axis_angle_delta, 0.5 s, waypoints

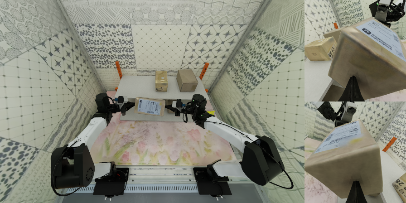R 325 -28 290, 21 97 -9, 88 -15 45, 0. L 344 165 294, 29 -95 -6, -93 -26 -27, 0. Camera -36 57 783, 63 0 -77, 0 -100 0

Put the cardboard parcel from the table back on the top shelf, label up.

right position: 3.6 7.2 4.6; rotation: 0.23 0.93 -0.28 23.4; gripper: 0.1
left position: 2.3 4.3 3.7; rotation: -0.29 0.94 0.18 26.6; gripper: 0.0
